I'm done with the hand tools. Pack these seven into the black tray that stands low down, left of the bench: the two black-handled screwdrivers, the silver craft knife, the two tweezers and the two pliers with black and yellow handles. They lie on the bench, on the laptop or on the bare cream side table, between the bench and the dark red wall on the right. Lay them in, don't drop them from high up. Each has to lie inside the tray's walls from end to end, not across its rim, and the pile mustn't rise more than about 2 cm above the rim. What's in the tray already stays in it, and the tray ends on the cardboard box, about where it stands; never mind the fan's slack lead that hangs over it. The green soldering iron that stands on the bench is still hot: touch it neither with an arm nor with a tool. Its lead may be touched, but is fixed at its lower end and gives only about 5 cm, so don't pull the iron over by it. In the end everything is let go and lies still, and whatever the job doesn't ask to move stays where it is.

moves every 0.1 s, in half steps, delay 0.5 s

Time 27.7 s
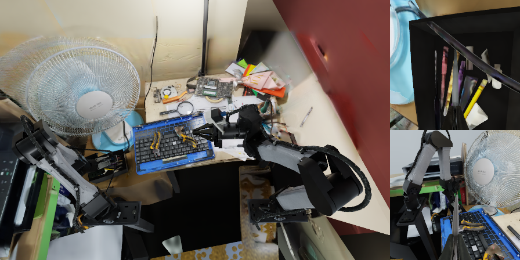C562 R493668340400507500500505600006 L384761346517590540531533411004

R490486503505498507500 L522498500499502490506
R490488501503498506500 L522498498499502490500
R492492501 L520498498499500492500
R496494500 L517500496497500494500
R498496502 L513492493
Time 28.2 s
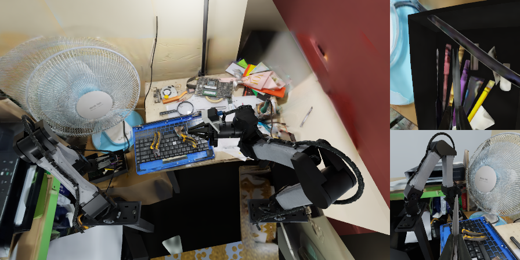C562 R491666341400503499499503600006 L383761346517590541531534411012

L509482489
L505466486
L503450486
L499440490
L499440488
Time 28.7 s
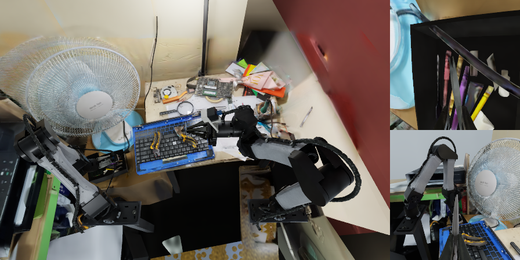C562 R489664341400500498498501600006 L386761347520589540531533411016

L504442484
L504444482502500500500
L502460484
L501466486
L501470486
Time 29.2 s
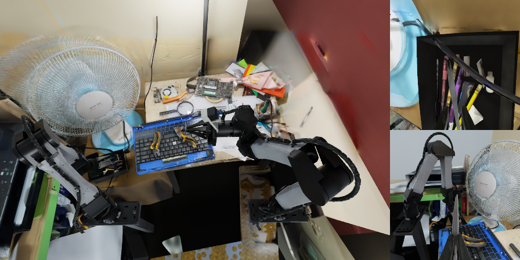C562 R489664341400500498498501600006 L388754345521589540532532411016

L501466488500500500500
L499468492
L499472492
L499476492502498500500
L499476492
